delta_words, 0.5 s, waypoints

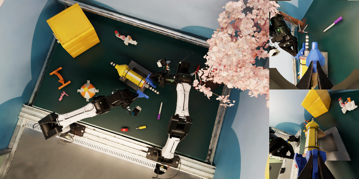R 98 1245 239, -92 35 19, 39 70 60, 12. L 9 1243 128, 75 61 25, -38 71 -60, 12. Camera 1404, 0 99 13, 100 0 0

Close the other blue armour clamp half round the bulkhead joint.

R left 1 near 2 tipaway 0 close 12 L right 0 tipaway 0 close 12
